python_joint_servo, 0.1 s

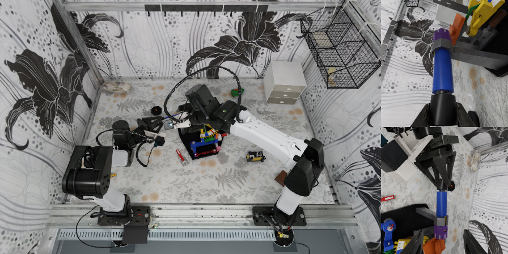R joints 50 102 96 -38 -3 -65, 311 80 250, 42 58 -70, 75 22 63, 50. L joints -2 92 24 57 44 81, 360 179 148, 68 -71 -16, -30 -7 -95, 28. Camera -125 39 903, 52 1 -86, 0 -100 -1
right.servo_j([0.871, 1.782, 1.669, -0.667, -0.058, -1.128])
right.gripper.move(0.050)
left.servo_j([-0.036, 1.610, 0.411, 0.990, 0.776, 1.415])
left.gripper.move(0.028)

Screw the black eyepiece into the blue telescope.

left.servo_j([-0.047, 1.636, 0.404, 1.054, 0.752, 1.443])
left.gripper.move(0.000)
